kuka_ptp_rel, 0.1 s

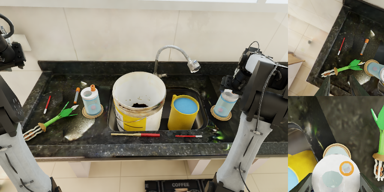R joints -26 123 101 -48 0 0, 449 -444 137, 31 -14 -94, -44 -90 -1, 75. L joints 26 111 118 -68 0 0, 423 433 300, 43 21 -88, 43 -90 0, 34. Camera -120 6 702, 70 -6 -71, -4 -100 4

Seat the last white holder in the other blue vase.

R: PTP_REL {A1 0.02, A2 0.11, A3 -0.11, A4 0.13, A5 -0.03, A6 -0.07}
R: GRIP(88.1)
L: GRIP(33.9)
